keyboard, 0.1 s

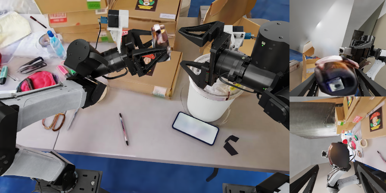R 73 354 338, -77 16 62, 10 99 -14, 93. L 15 368 373, 95 -26 16, 9 -25 -96, 81. Camera 718, -5 86 51, 100 6 0

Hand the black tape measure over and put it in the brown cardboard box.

R> a4 f1 w5 L> x10
